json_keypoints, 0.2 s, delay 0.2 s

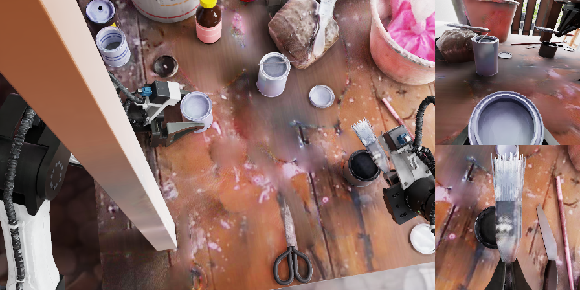R 271 -246 77, 51 26 -82, 53 -85 6, 6. L 378 102 38, 26 -95 -17, -96 -27 2, 56. Camera 21 30 956, 31 3 -95, 8 -100 0
{"right": {"points": [209.9, -277.0, 175.3, 264.0, -234.6, 76.0, 277.7, -256.5, 77.5]}, "left": {"points": [346.8, 215.9, 59.0, 341.1, 91.6, 39.3, 414.7, 112.0, 37.5]}}

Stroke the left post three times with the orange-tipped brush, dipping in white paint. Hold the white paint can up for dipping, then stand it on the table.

{"right": {"points": [221.8, -248.1, 214.5, 281.3, -218.5, 114.1, 295.0, -231.6, 120.4]}, "left": {"points": [341.6, 188.9, 106.9, 323.0, 70.6, 87.0, 359.7, 70.6, 86.7]}}
